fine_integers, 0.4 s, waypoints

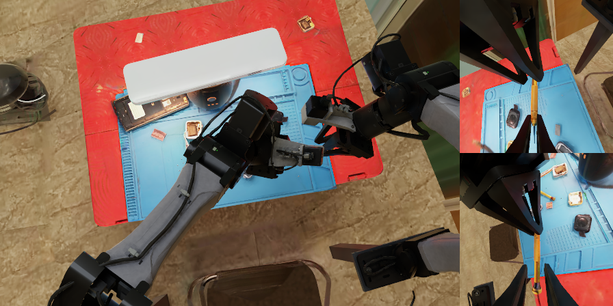R 262 -184 113, -4 63 -78, 90 -31 -30, 26. L 277 -121 101, 1 -69 -72, -89 32 -32, 9. Camera 140 37 817, 22 -6 -97, -27 -96 0
26247,-18354,11271,-21126,-13532,-4281,2592,27680,-12108,10109,13665,-22179,8936,930

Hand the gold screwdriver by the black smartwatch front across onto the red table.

26324,-17260,9815,-21235,-13294,-4263,2564,27632,-12051,9998,13678,-22181,8897,332
